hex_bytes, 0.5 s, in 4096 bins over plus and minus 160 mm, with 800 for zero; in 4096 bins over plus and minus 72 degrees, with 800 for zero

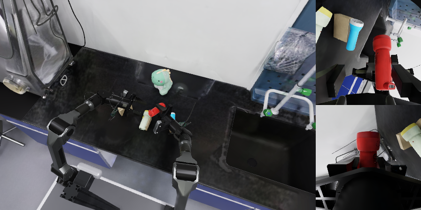R -10 927 558, -64 7 77, -33 88 -35, 36. L -94 928 566, 91 40 -8, 41 -86 30, 70. Camera 1154, 0 84 54, 100 0 0

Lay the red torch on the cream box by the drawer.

80E8047FA800806800FFF7F97FBA1B7F57FF7F22F5
